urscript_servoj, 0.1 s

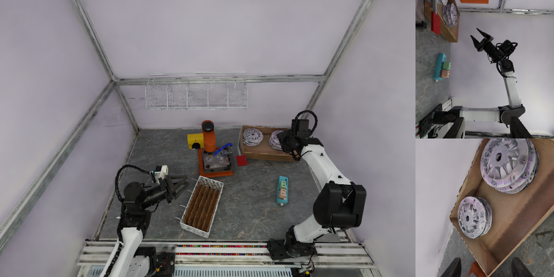R joints -10 91 77 -31 -2 65, 445 -374 205, 71 -9 -70, -69 -31 -65, 47. L joints -6 48 25 24 62 -92, 230 127 268, 37 -93 -1, 2 0 100, 41. Camera -93 58 882, 66 -5 -75, -10 -99 -2
servoj([-0.1682, 1.5867, 1.3486, -0.5423, -0.0304, 1.1261]) # right
rq_move(124) # right
servoj([-0.1049, 0.8409, 0.4356, 0.4146, 1.0734, -1.6006]) # left
rq_move(140) # left

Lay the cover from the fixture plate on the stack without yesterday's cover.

servoj([-0.1705, 1.5712, 1.3404, -0.5488, -0.0225, 1.1258]) # right
rq_move(122) # right
rq_move(138) # left
